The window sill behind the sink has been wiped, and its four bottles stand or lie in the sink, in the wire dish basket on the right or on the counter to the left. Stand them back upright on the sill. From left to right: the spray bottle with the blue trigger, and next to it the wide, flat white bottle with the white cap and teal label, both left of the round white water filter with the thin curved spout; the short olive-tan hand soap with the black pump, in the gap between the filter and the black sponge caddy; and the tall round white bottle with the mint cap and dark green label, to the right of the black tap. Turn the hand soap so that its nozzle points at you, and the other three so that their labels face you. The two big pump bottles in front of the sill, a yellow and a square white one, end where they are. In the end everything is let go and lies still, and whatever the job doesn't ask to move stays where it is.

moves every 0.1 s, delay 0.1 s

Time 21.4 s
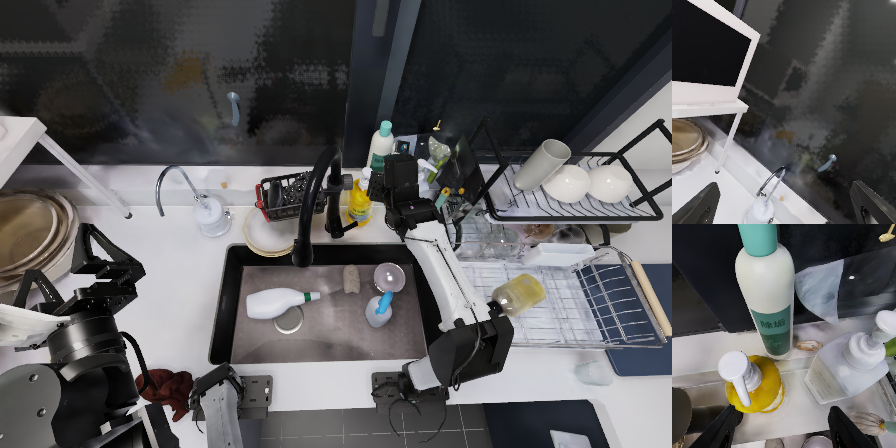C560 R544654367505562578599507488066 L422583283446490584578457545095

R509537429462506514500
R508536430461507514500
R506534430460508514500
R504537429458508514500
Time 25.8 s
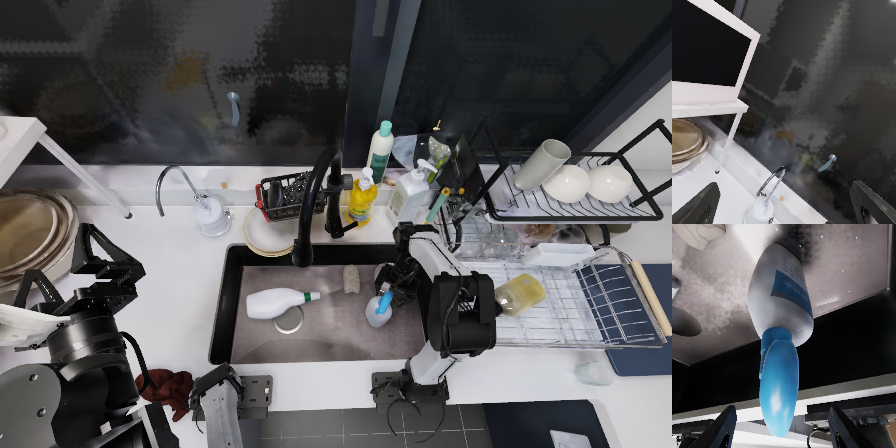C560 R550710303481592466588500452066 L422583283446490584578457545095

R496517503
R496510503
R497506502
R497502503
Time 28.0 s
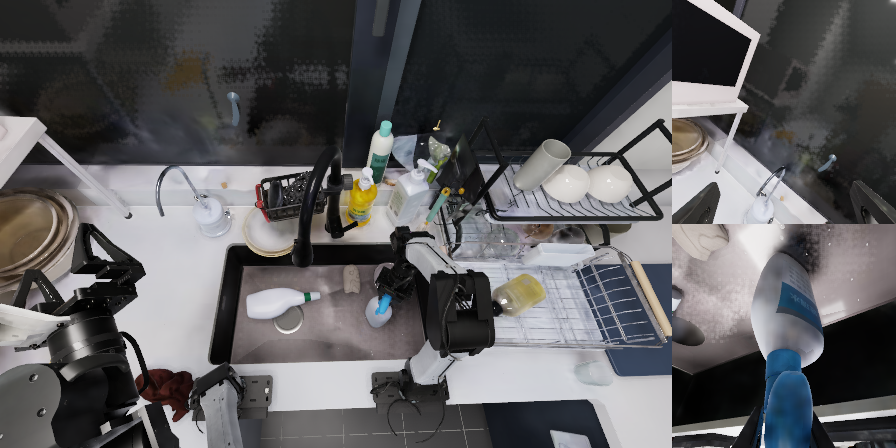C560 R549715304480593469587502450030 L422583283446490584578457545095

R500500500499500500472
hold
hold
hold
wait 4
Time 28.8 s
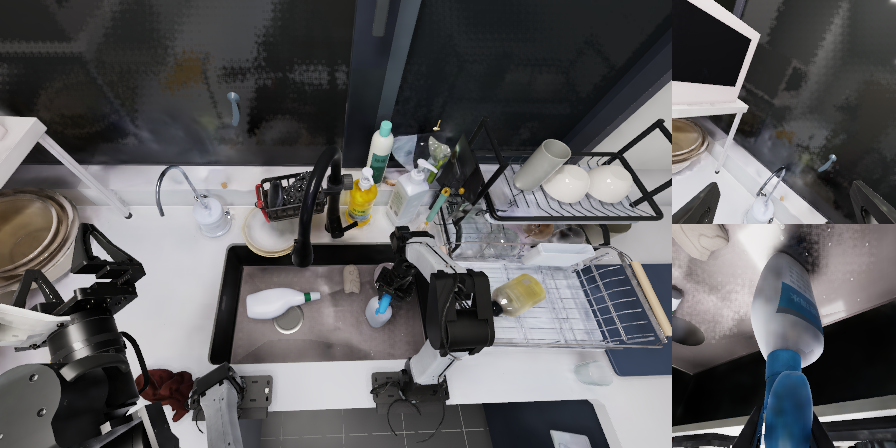C560 R549715304480593469587501450030 L422583283446490584578457545095

R500488498
R499476497
R499459496499499501490
R499442494
R502443490501491501490
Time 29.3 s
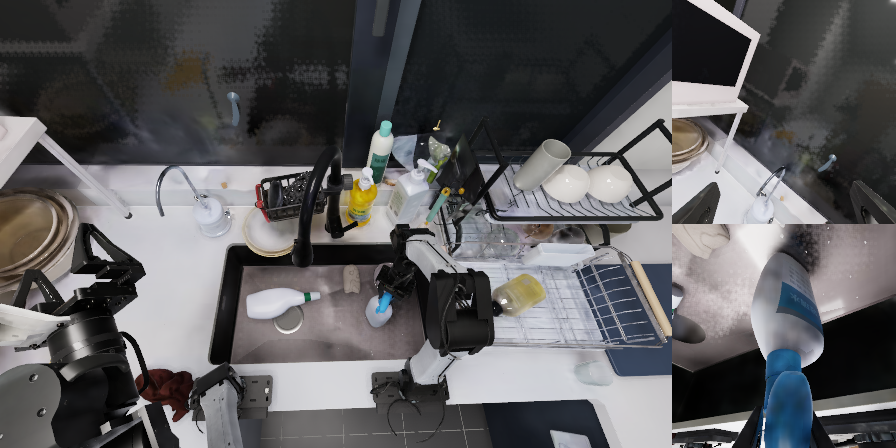C560 R548712305481593468587501450030 L422583283446490584578457545095

R505451484502483500490
R510467476500471499490
R515478471499462499490
R519484472499454499490
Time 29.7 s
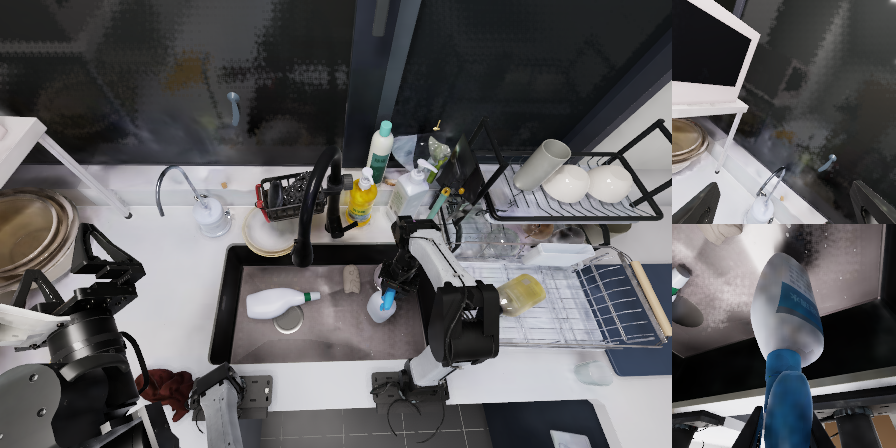C560 R549702303486593467594502465029 L422583283446490584578457545095

R522488474501450500490
R524490477502447499490
R525492481502446499490
R525493487503446499490
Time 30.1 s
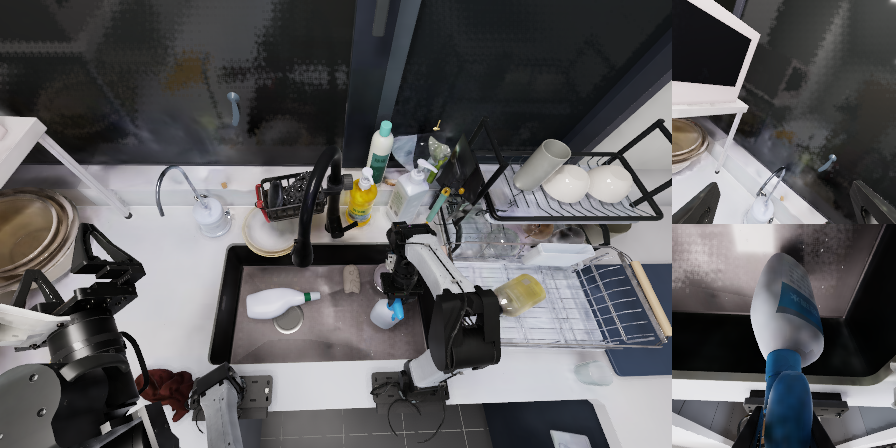C560 R554702298501593464600503510029 L422583283446490584578457545095

R525495493505446499490
R525495496505445498490
R525494497505445497490
R525493499503445496490
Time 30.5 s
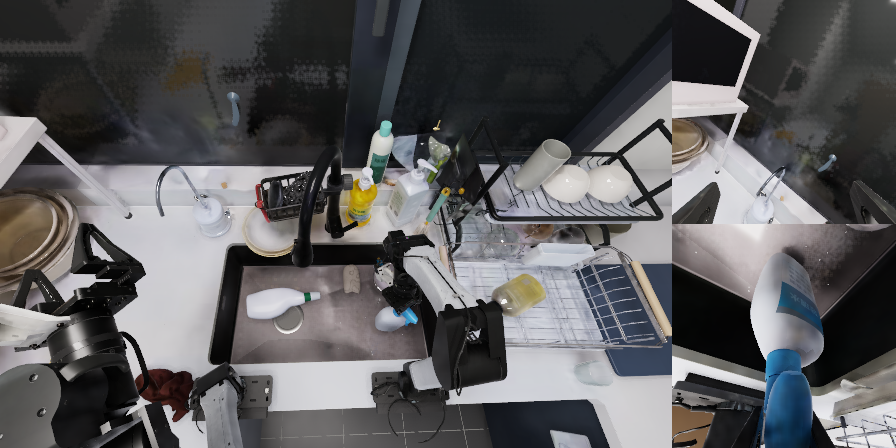C560 R559703294517594470582503557029 L422583283446490584578457545095

R525493499503446495490
R525494501502446493490
R524496502502446492490
R526493505502451492490
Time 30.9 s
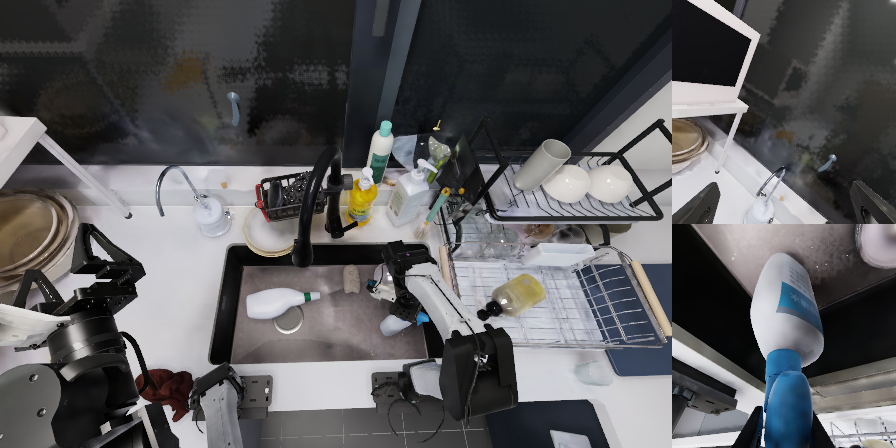C560 R565704292529594483545502589029 L422583283446490584578457545095

R528490508503456492490
R528488511504465493490
R528488512505471493490
R523502511504479493490
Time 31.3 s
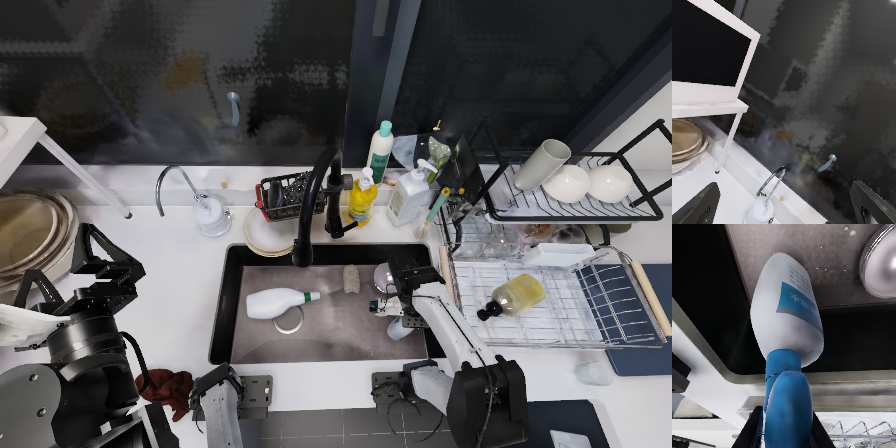C560 R571704292535594497504501600029 L422583283446490584578457545095

R518515509503485494490
R512522508503491495490
R509521509504495495490
R507514511505497496490
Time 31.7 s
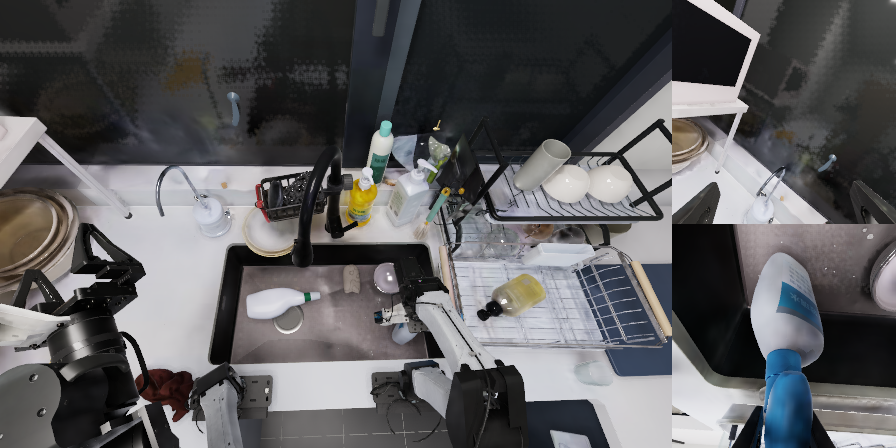C560 R573711290536593498493505600029 L422583283446490584578457545095

R506509512507498497490
R505502509506499498490
R503501506505499498490
R502502503504500499490
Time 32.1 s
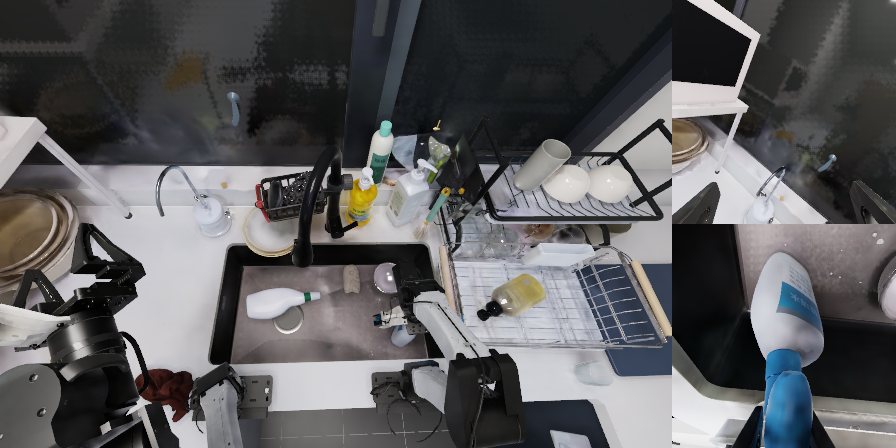C560 R573715290536593497492506599029 L422583283446490584578457545095

R501503500503500500490
R502503500503500500490
R502503501504500500490
R502503502504501500490
R502503503504500500490
R501503503503500500490
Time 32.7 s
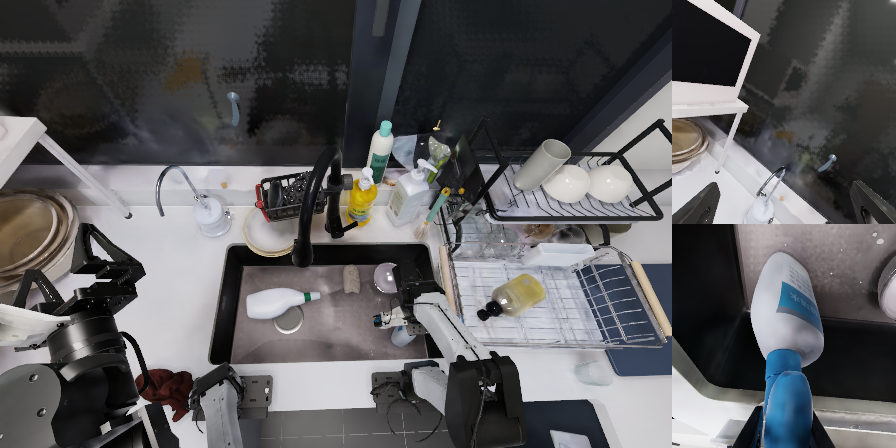C560 R573715290536593498492506600029 L422583283446490584578457545095

R501503503503500500490
R501503503503500500490
R502503503503501500490
R504502494499500499534
R507501485495500497534
R506500486496500497529
R505499489497500498500
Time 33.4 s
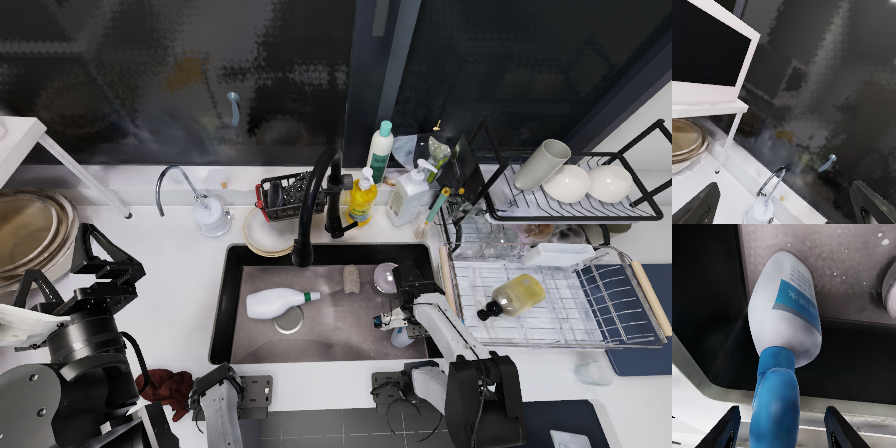C560 R573715288537593496492507599062 L422583283446490584578457545095

R502490493 L506504505499505501500
R499482495 L512508510497510502500
R494465498501501498500 L524514518495518504500
R488452503504502499500 L536517523494526506500
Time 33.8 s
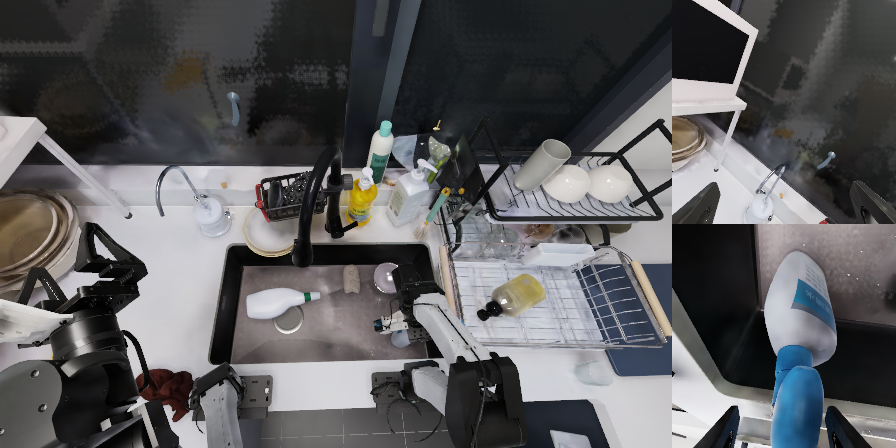C560 R573713286537592493492511599062 L423585285449491586580458543095

R488438507512511501500 L550521527494533509500
R490432506518519502500 L557522529494537511500
R496429506524527504500 L562525526494538512500
R499430506527531505500 L557527522495534512500
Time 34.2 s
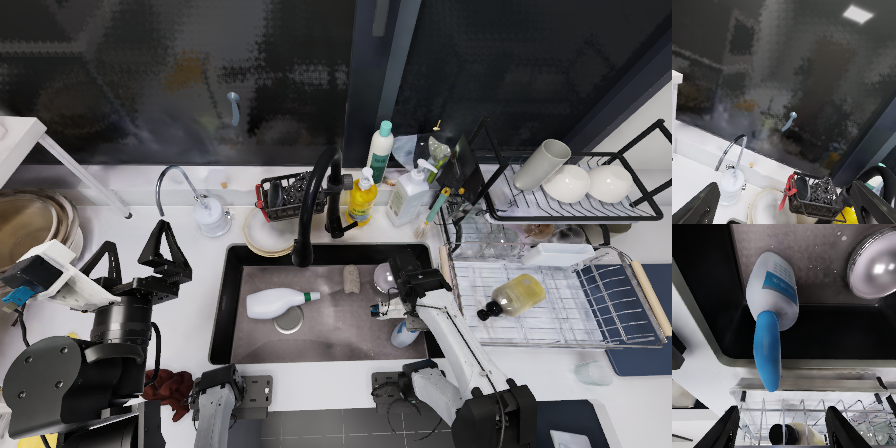C560 R568695292535593504500495600062 L438594295485499599593465514095

R510435504528536505500 L563530515497536511500
R518439504529539505500 L566532509498537511500
R528446504528542504500 L568532498500537510500
R535450504529544503500 L568531491501537509500
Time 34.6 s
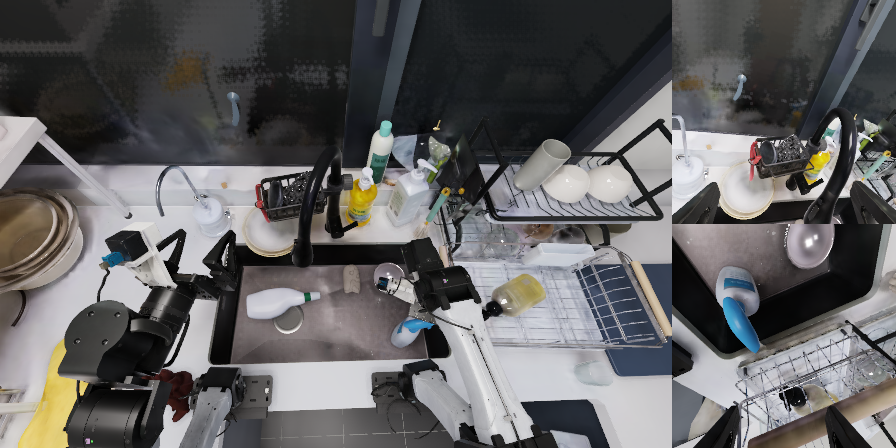C560 R570675296533593519533470589062 L458607302523509597594473480095

R541456506529545503500 L567532484503536508500
R544460508530545503500 L565533481503535507500
R547468511530545502500 L565536478503535507500
R549474515531545502500 L564536478504534506500
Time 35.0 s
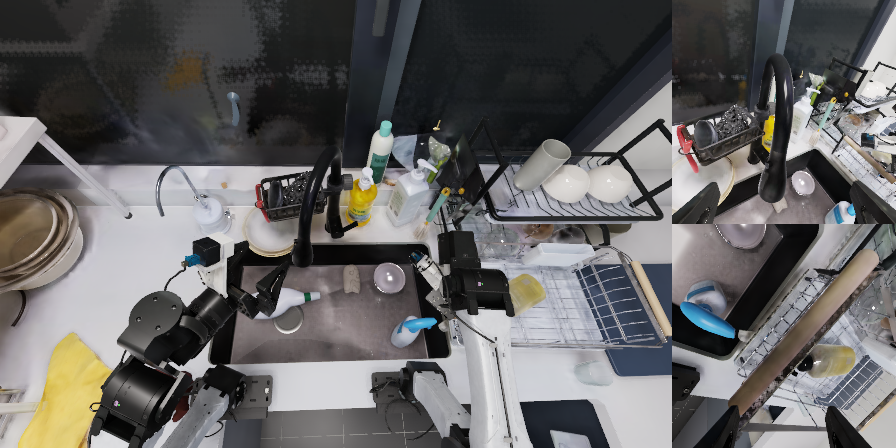C560 R581664296539589523569455557062 L480621299558517580581479446095

R550489515528545502500 L564539478504533506500
R551499514527545503500 L565541480504532505500
R550509513527545504500 L565544482504530505500
R549516511527545505500 L564547484504528504500
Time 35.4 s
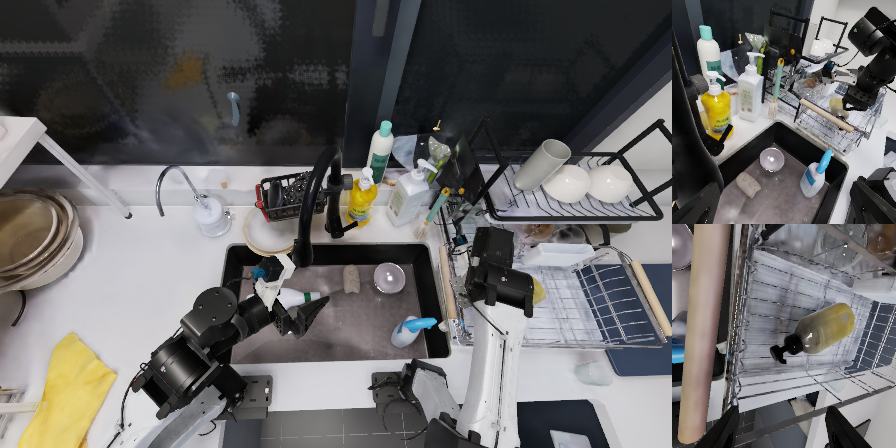C560 R596663297546587519587452510062 L501638292580525554559483421095

R549521511527544505500 L560547486506526503500
R550522512528544504500 L557545488507525501500
R550524512528543503500 L555545491508524499500
R551524512529543502500 L554545492509523497500
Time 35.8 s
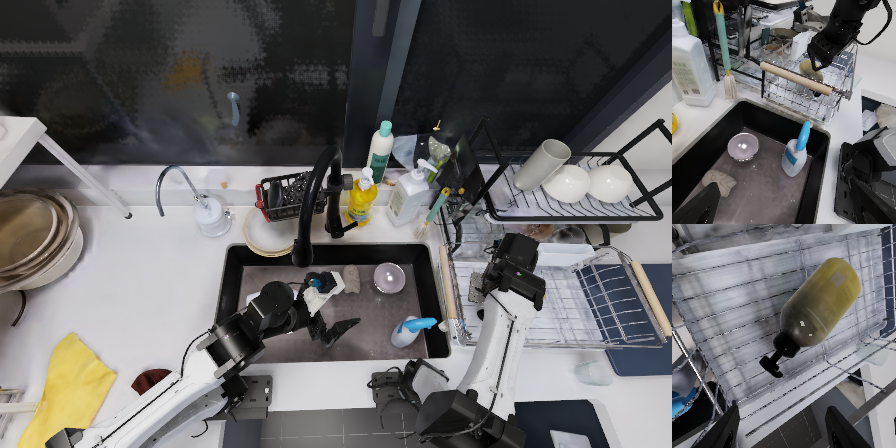C560 R610674297545589511585462462062 L519660289588535531538485409095

R548522511528541500500 L552545494509523495500
R547520511527538499500 L550544495509522494500
R540514512524532498500 L548537497511522491500
R536510512522527497500 L548536496511522489500
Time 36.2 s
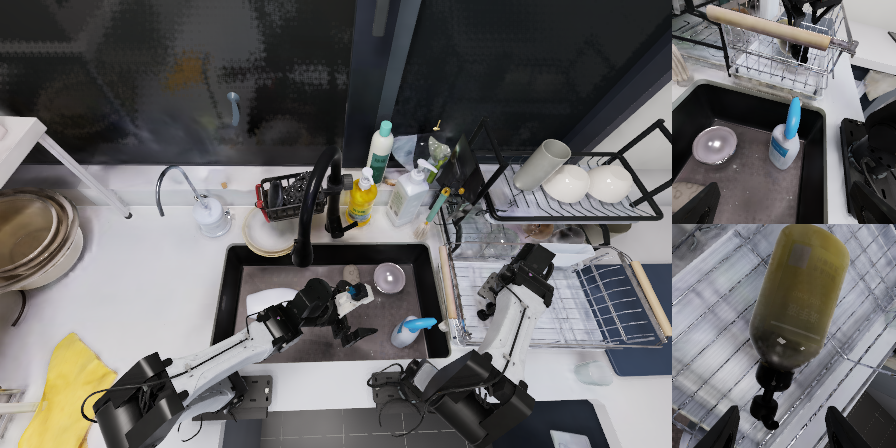C560 R622686297543590508564477426062 L535685289590541512520485403095

R528503513518520497500 L545537496511521488500
R523500512515515496500 L545536497511521486500
R517495510511510495500 L545533499511521484500
R514491507509506494500 L544533500511521482500
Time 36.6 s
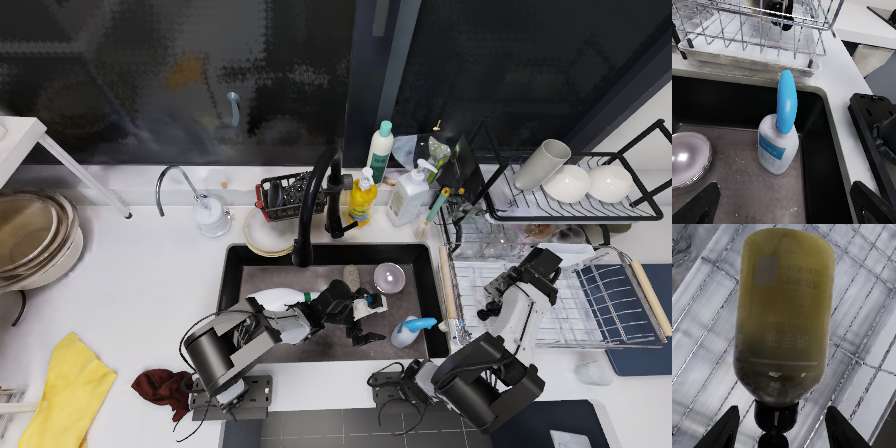C560 R627691299542590510549487414062 L546707289591541497502486401095

R512490505507504494500 L539537499510521481500
R511490504506503494500 L534542499508522481500
R511490503505503494500 L526541500507521481500
R511490503505502494500 L521539502506521481500
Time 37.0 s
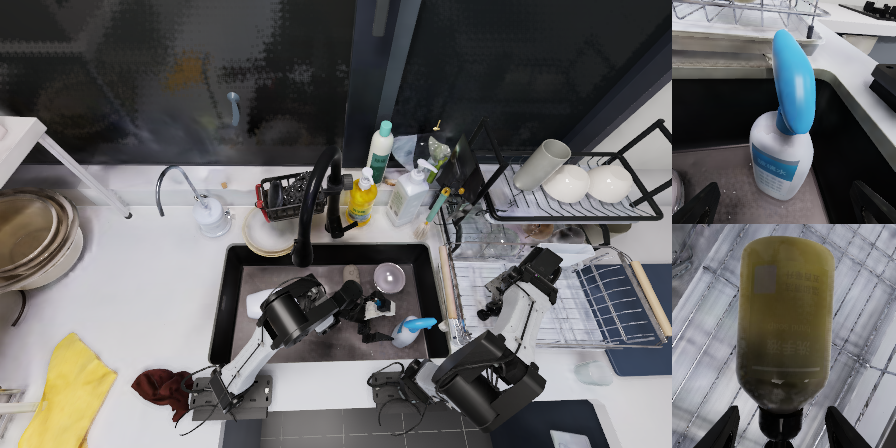C560 R628691300542590511547489412062 L558727290593531482484491402095

R511490503505502494500 L514532501505518482500
R511490503505502494500 L509529499504517485500
R511490503505502494500 L504520493503514489500
R511490503505502494500 L501514491502512492500
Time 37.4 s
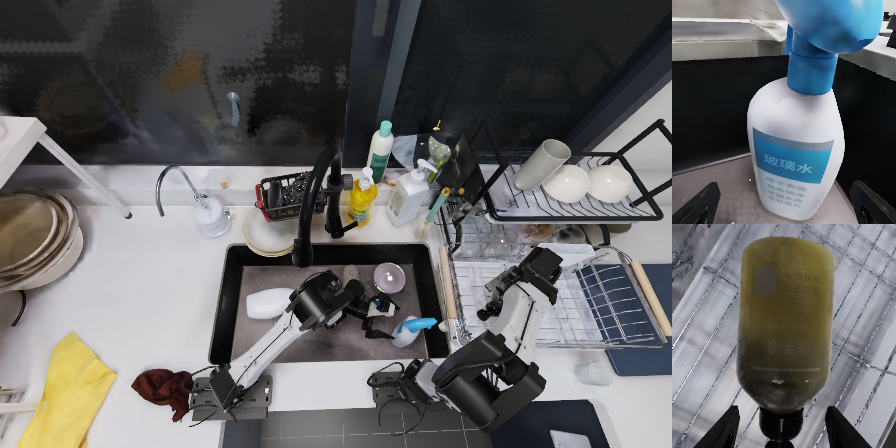C560 R628691300542590512546490412062 L563741293593518469469497405095

R511490503505502494500 L499506492501508494500
R509491502504502495500 L498503494501506496500
R506493501503501496500 L497502495500504498500
R503494500502501497500 L497502496500503499500
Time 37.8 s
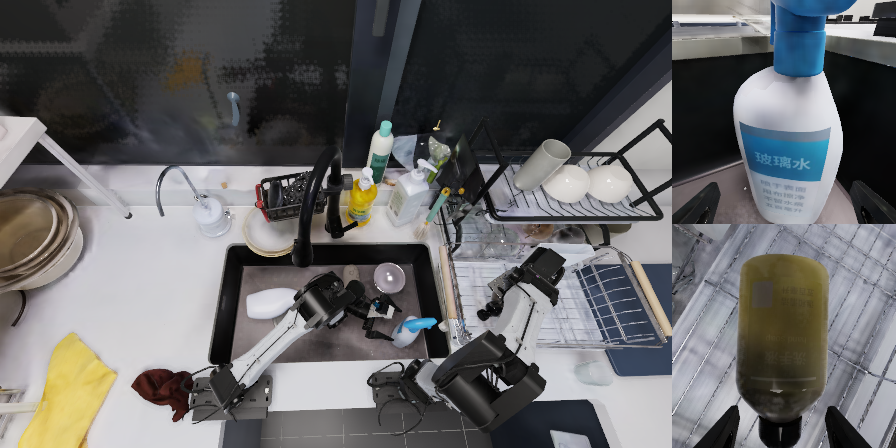C560 R630690301544589513545491411062 L564743292592514463463501407095

R502495500 L497503497
R501495499 L497503497
R501495499 L497503497
R500496499 L497503497
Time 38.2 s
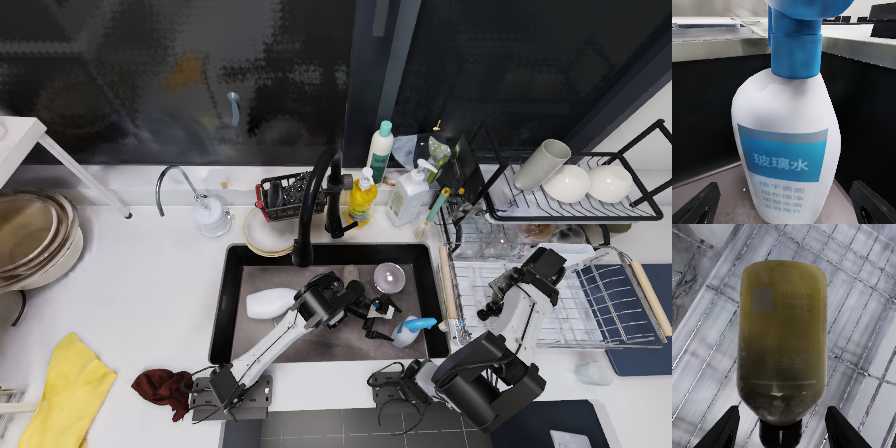C560 R630690301545588514545491411062 L564743292592514463462501407095

R500496499 L497503497
R500496499 L497503497
R501495499 L497504497
R501495499 L498504498
R501496499 L499502499
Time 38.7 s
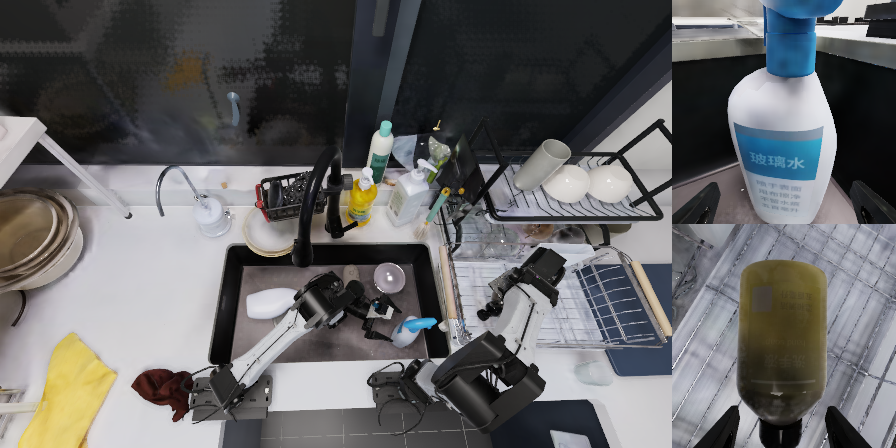C560 R630689301545588514544491411062 L564743291591513462461501408095

R501497499
R501497499
R500497499
R500497499
R500497499
R500497499
R501497499
R501498499
hold
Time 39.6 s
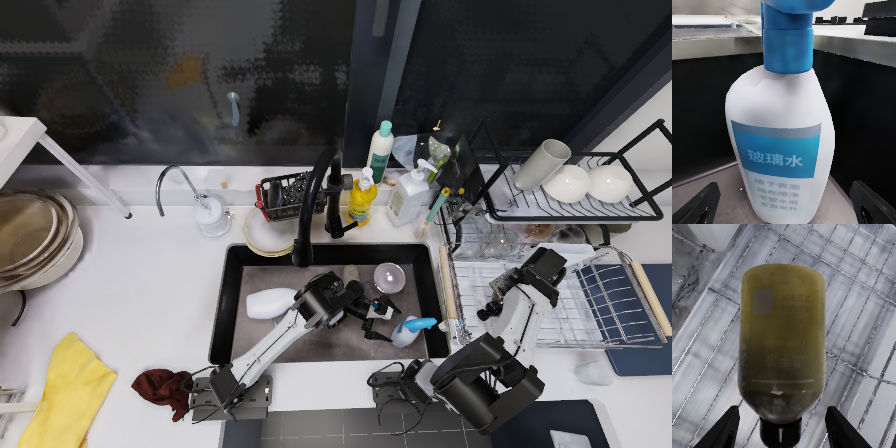C560 R630689301546588515544492411062 L564743291591513461461501408095

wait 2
L504502498499499498500
L509502496499499496500
L517504493498498496500
L524502490497497496500
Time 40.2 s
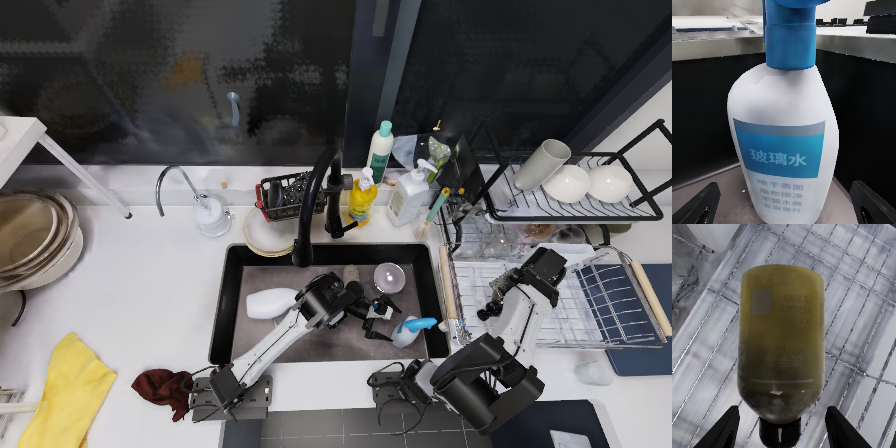C560 R630689301546587515544491411062 L564744291592511461461503408095

L527500488497498497500
L526499489497498499500
L519499494497497501500
L513500498498497502500
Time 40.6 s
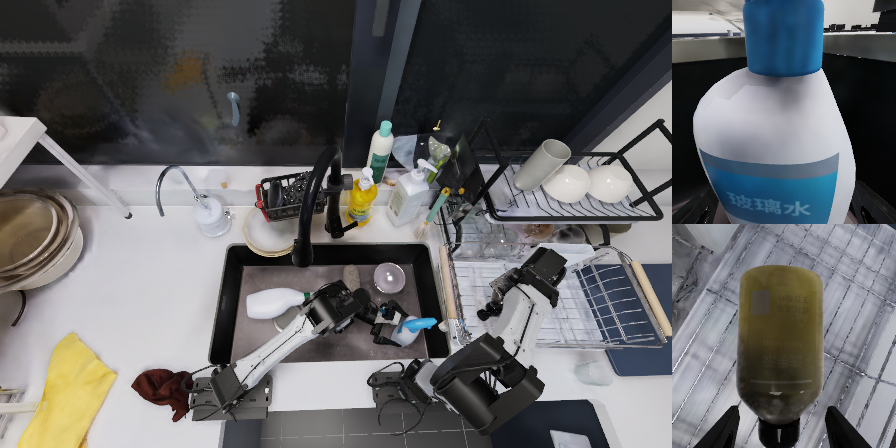C560 R631689301547587514544491411062 L572745287592507460460503408095

L508502499497497502500
L505503500497497503500
L504503499497498503500
L503504498498498503500
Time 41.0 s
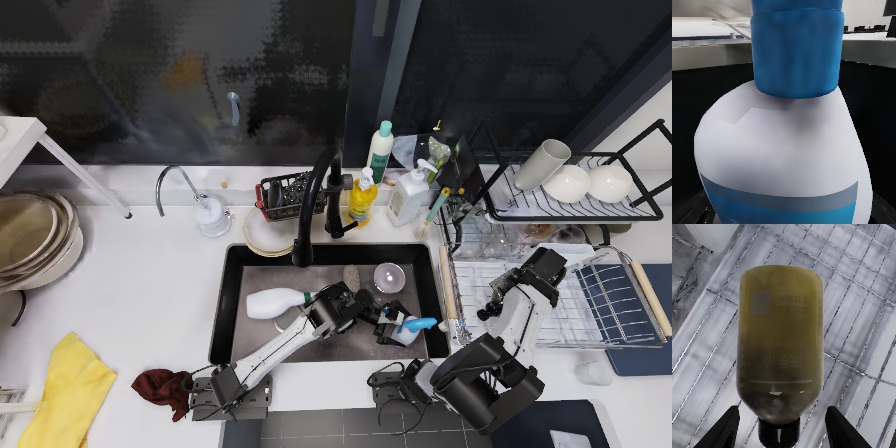C560 R631689301547587514544491411062 L574744288592507462461504408095

L503504498498498503500
L503504498498498503500
L503503498498498502500
L503503498498499502500
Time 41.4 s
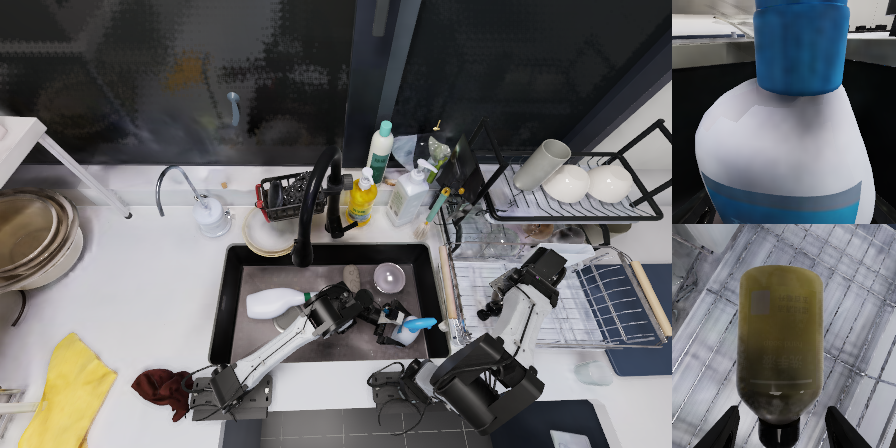C560 R631689301547587514544491411062 L574744288592507462462503408095

L502503497498499502500
L502503497498499502500
L502503497498499502500
L502503497498499502500
L502503497498499502500
L502503498498499502500
L501503499498499502500
L500503500
L500502501
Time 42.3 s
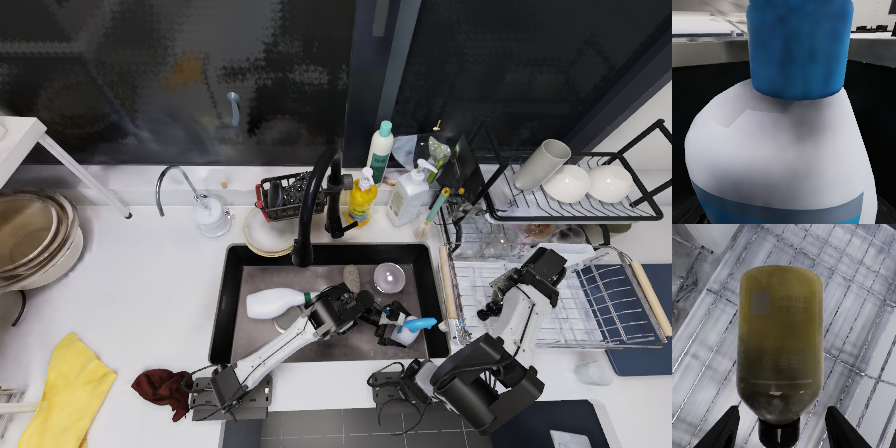C560 R631689301547587514544491411062 L574744287592508462462502408095

L500502500
L500502500
hold
hold
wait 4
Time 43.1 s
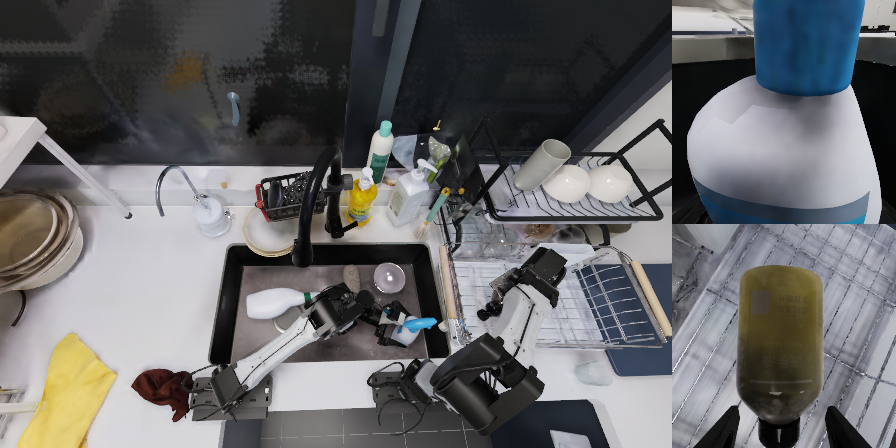C560 R631689301547587514544491411062 L574745287592508463463501407095

hold
hold
L500500500500500500460
L499500500500500500460
L500500500500500500460
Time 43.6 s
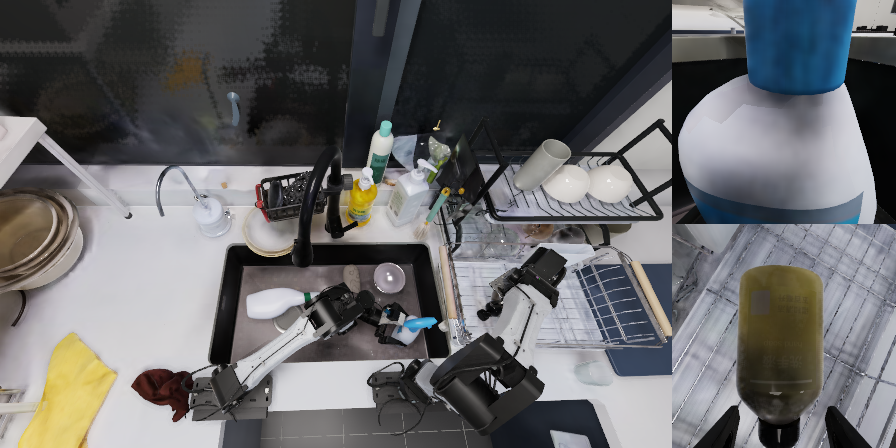C560 R631689301547587514544491411062 L574745287592508462462501407082

L500500501500500500460
L502484502502500497460
L504467503504500495490
L505445505505500492490
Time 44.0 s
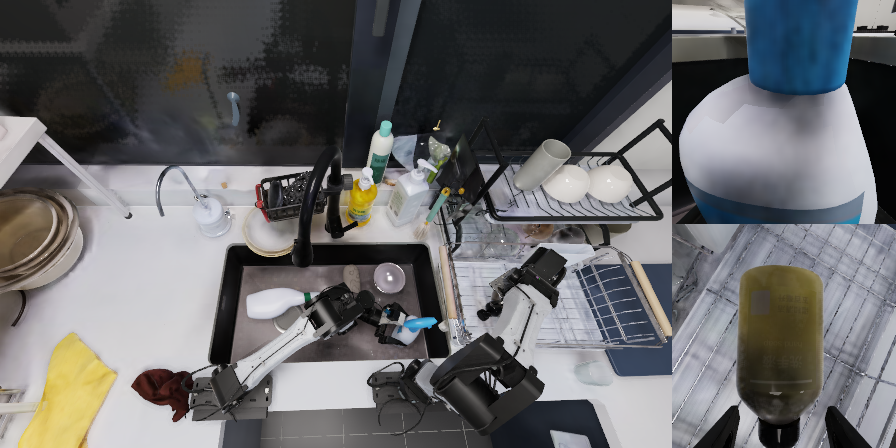C560 R631689301547587514544491411062 L574745287592508463463500407082

L507424506507500490490
L500412514509496489490
L493402524512492488490
L481396526513489489490
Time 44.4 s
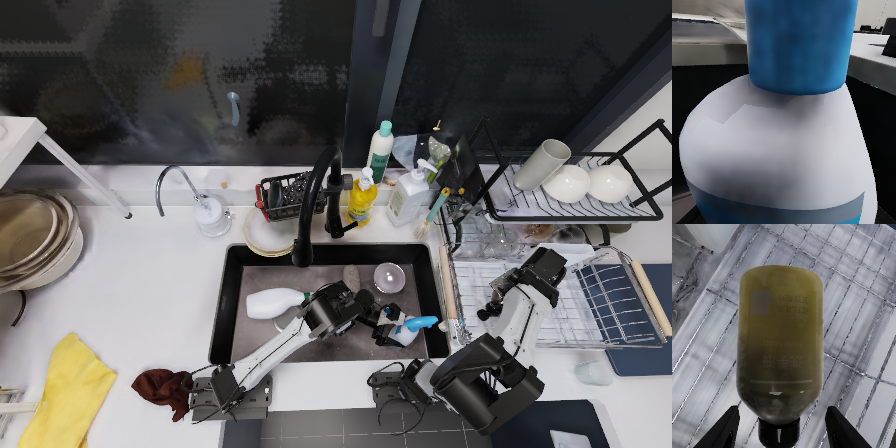C560 R631689301547587514544491411062 L571739285592514464465493407082

L472398528514486491490
L467399523513485492490
L468401517513485492490
L471400509513486492490
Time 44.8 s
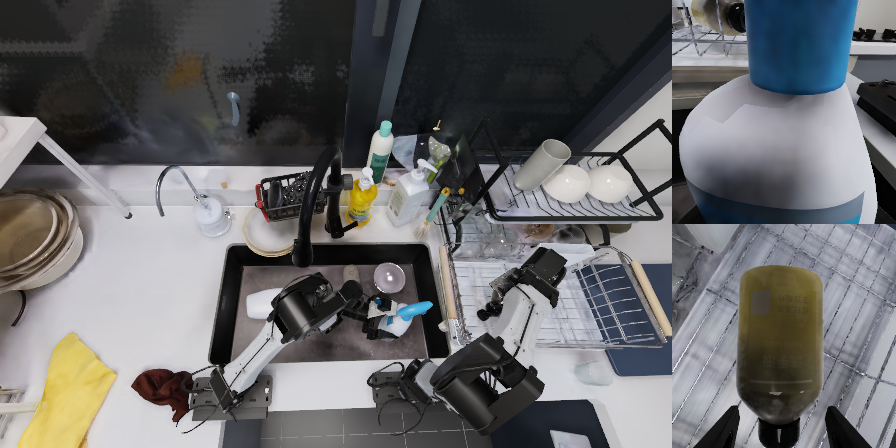C560 R631689301547587514544491411062 L559719290596520479480493402082

L472401505513487492490
L472401502512487492490
L471403501511487492490
L468407500509486491490
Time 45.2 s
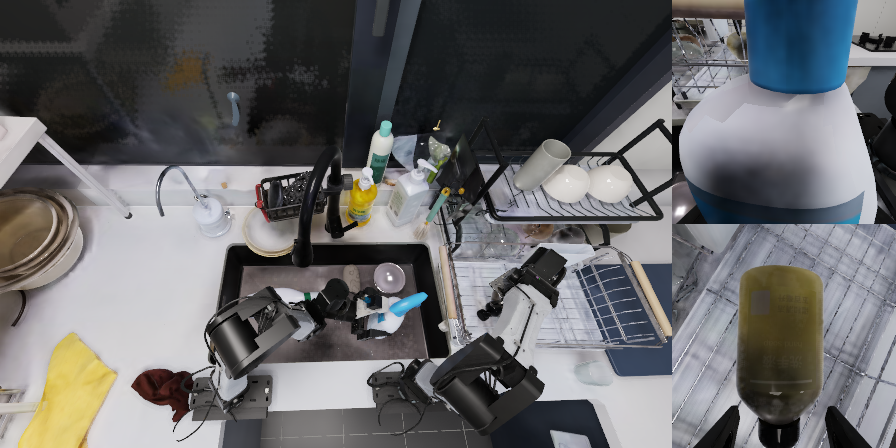C560 R631689301547587514544491411062 L548697288597523493493497400082

L466411500507485491490
L462414500506485491490
L458415501505484491490
L454411502505484489490
